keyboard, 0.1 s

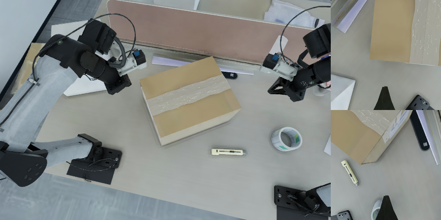R 349 533 274, -34 93 10, 50 9 86, 0. L -127 538 304, 38 91 17, 44 -2 -90, 0. Camera 749, 0 93 36, 100 0 0

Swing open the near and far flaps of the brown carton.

R> a7 f2 w1 q2
